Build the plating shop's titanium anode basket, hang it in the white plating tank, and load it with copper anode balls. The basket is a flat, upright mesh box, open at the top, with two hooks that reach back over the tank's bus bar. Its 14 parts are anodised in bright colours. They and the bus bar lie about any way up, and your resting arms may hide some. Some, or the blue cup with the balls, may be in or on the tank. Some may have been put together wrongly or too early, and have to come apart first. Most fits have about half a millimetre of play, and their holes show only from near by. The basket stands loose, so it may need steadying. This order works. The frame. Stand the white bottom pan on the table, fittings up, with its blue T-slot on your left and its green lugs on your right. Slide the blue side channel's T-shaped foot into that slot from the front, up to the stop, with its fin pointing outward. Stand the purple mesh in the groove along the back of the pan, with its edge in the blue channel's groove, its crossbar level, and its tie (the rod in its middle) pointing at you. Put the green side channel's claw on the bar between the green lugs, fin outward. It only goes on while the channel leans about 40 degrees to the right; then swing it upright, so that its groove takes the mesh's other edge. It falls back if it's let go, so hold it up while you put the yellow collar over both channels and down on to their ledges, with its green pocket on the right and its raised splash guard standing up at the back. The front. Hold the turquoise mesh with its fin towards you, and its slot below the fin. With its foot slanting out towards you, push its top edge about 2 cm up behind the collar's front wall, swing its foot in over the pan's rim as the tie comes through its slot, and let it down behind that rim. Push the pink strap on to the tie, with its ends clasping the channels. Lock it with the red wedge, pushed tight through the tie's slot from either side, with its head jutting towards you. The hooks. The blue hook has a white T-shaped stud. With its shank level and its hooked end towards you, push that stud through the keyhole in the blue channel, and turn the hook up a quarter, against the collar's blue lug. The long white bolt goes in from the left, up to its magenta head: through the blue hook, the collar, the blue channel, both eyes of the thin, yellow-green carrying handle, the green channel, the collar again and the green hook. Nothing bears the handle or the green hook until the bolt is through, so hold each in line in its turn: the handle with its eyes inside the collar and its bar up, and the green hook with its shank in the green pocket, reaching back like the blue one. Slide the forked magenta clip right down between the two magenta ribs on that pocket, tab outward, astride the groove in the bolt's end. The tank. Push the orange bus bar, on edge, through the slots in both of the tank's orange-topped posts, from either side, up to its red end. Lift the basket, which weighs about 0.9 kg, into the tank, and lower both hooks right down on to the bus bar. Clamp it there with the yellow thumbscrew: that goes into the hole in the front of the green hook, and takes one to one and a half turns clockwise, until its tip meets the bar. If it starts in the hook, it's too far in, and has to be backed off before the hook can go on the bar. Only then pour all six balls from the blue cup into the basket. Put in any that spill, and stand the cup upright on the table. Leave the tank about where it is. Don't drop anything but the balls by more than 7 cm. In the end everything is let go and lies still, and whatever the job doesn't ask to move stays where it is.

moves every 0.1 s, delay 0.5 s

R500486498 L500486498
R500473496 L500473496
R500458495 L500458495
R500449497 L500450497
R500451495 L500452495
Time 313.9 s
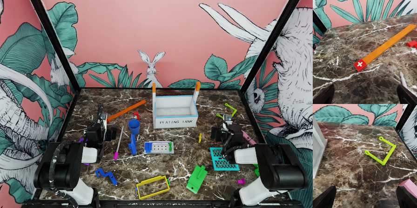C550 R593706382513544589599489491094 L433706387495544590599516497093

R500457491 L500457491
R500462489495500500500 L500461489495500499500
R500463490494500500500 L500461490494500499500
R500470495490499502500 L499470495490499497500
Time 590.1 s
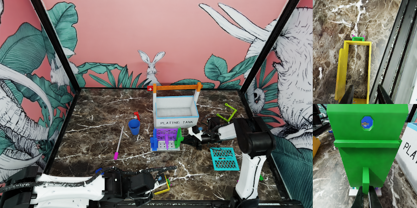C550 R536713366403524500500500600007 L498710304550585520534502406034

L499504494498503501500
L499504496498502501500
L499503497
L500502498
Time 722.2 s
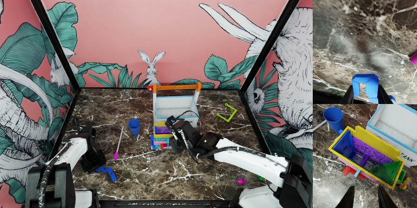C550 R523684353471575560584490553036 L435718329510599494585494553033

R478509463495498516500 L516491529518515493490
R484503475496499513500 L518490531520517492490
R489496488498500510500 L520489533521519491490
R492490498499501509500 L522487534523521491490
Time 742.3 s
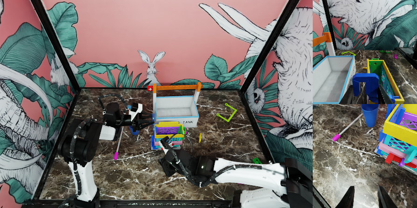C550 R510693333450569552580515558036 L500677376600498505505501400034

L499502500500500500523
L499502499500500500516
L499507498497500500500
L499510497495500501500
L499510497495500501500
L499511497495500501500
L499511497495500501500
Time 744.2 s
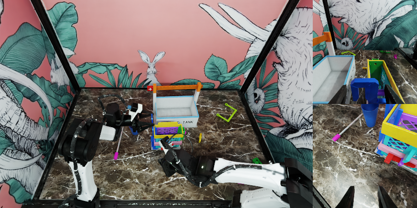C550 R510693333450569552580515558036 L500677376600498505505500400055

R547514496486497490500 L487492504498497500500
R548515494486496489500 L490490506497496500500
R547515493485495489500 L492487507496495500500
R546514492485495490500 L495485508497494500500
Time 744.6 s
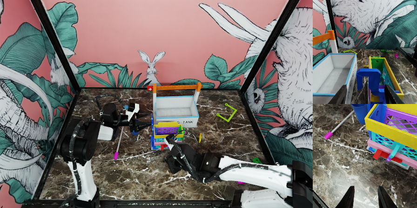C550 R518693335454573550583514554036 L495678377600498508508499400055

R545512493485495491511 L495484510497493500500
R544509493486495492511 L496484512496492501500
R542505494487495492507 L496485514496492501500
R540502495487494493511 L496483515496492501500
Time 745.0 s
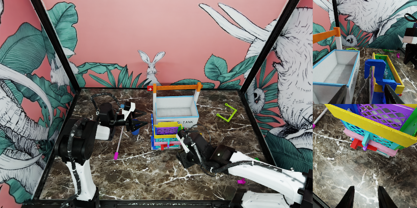C550 R532694338462582543586513550036 L491679379599499511511495401055

R540502496487494493511 L495482516498491501500
R541504496486495493505 L495481516498491501500
R541506494486495493509 L495481515498491501500
R540505494486494494509 L495480515499491501500
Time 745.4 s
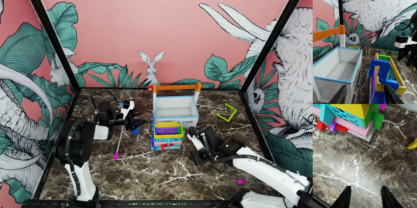C550 R548699340473591532588510546046 L490679381599501516516488402055

R540504495486494494505 L495480515499491501500
R540504495485495494506 L494480515499491501500
R541504495485495494506 L494479515498492501500
R542504494485496493500 L494479514498492501500
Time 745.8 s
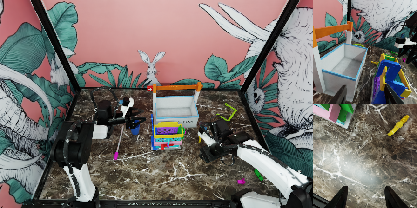C550 R563700342481596522590507544059 L488679384597505524524482405055

R543504494485496493500 L494479514498491502500
R543504494485496493500 L493480513499491502500
R544504494485496493500 L493480513499491502500
R544504494485497493500 L491480513498490502500
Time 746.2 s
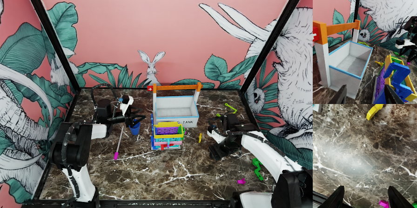C550 R577702343489599511590506542069 L487679387595509531532477408055

R544504493484497493500 L491480513498490502500
R543503492484497493500 L490479512498490503500
R544503492484498493500 L489479512498489503500
R544503491483498493500 L488480512497489504500
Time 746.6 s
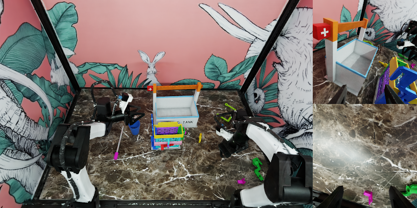C550 R591704345497600499591503541071 L485679390592514537539472413055

R544503491483499493500 L488480511496489504500
R540503490483499494500 L487481510496489504500
R535502488484499495500 L488482508497489504500
R529500487485498497500 L489482507498490504500
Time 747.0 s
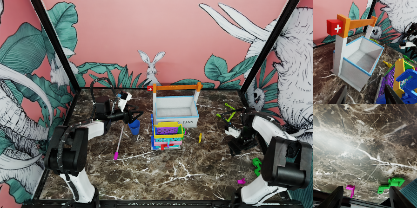C550 R605706348505599489591500541071 L482680393588520543548467419055

R523500487486498498500 L490481507499492503500
R518499486487499499500 L491479507501493503500
R513499486488499500500 L493478506502494502500
R507499485490499501500 L492478505502494503500
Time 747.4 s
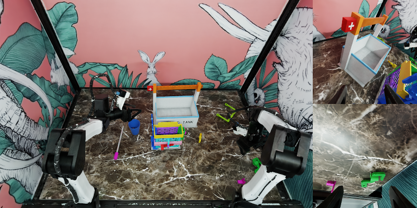C550 R619708350514597479592496540071 L479680394582528550557463427055

R502498485491499502500 L491477505501493503500
R499498485492500503500 L490476505501493503500
R498498486492500503500 L489477504501493504500
R498498486492500503500 L489478504501492504500
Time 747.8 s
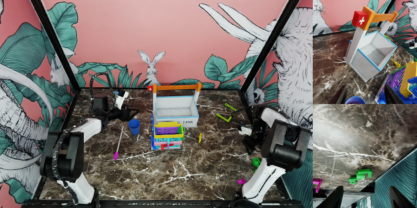C550 R627709351519594473591493540071 L476682395577535553564460434055

R498499486492500503500 L491478504502494503500
R498499487493500503500 L494478505504496502500
R498499490495500502500 L497477506505497501500
R499499494497500501500 L498476506506498500500
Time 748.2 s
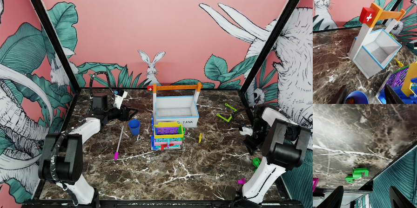C550 R629709351520594471591493541071 L474682395573541555568460439055

R499499498 L499474506507499500500
L500473506507499499500
L500476506507499499500
L500485503505499499500
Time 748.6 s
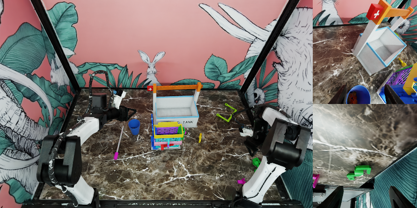C550 R629709349518592467591496541071 L471683394569546556573459444055

L500494502
L500499502
hold
hold
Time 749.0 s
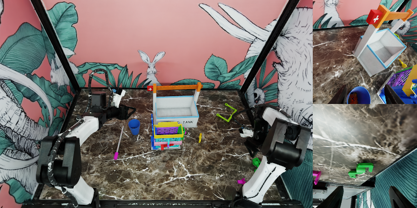C550 R628709347518592465591498541071 L471679395568545558573461444055

hold
L500502500
L500503499
L500503499
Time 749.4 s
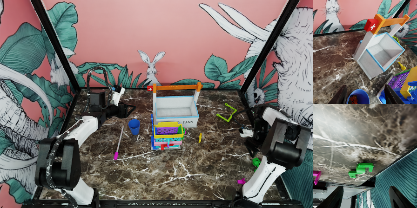C550 R628709347518592465591498541071 L471677396568543560573462444055

L500503499
L500503499
L500503499
L500503499
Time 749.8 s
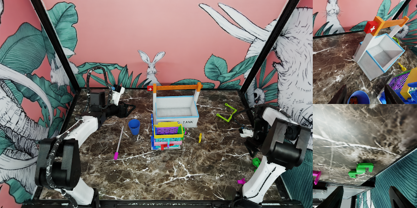C550 R628709347518592465591498541071 L471676396568542560573463443055

L500503499
L500503499
L500503499
L500503499
L500503499
L500502499
L500502499
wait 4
R502510494
R504518490
R505523487498500501500
R506520489
R506517493
R504515493
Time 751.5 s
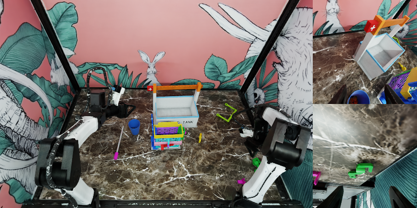C550 R629709348518592465591498541071 L471676396568542560573463443055

R503513493
R502510495
R502509495
R501510494
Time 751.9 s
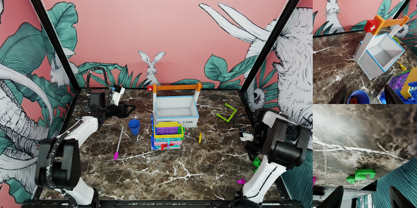C550 R630715345517592464592499540071 L471676396568542560573463443055

R501511492
R501511492
R501509493
R501506495
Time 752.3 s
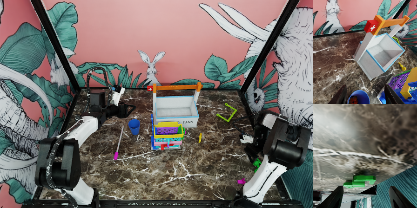C550 R631718344518592465592498540071 L471676396568542560573463443055

R500504495
R499503495
R499503495
R499502494
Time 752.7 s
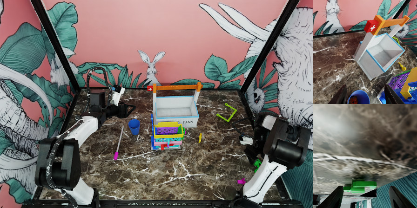C550 R631720343518592465592498540071 L471676396568542560573463443055

R499502495
R499501497
hold
hold
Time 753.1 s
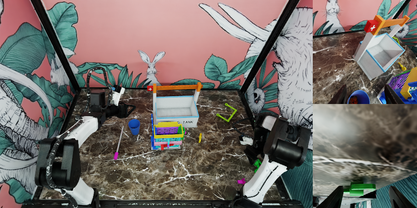C550 R632721343518592465591498540071 L471676396568542560573463443055

hold
hold
R500500499
R500500499500500500460
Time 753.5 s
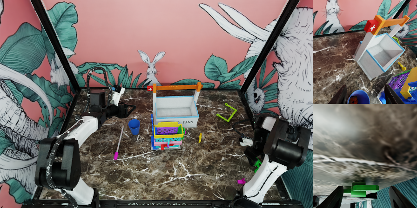C550 R631721342517592464591499541071 L471677396568542560573463443055

R500500500500500499460
R501499500501500499471
R501499500501500499487
R500499501501500500487
R500499501501501500487
hold
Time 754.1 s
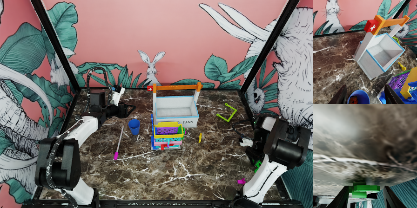C550 R631722341517592464591499541045 L471677396568542560573463443055

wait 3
R500496501
R500492501
R500488501
R500485501
R499480501
R499476502
R491468506503497504490
R482461509505494507490
R470461512507491512490
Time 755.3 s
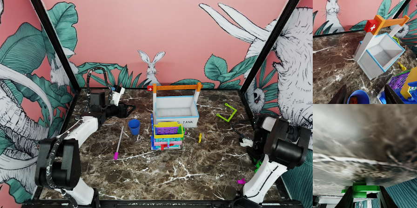C550 R631721341517591463591499541037 L471677396568542560573462443055

R460464515508488516490
R464475512506489515490
R462478511506489517490
R460477512507488518490
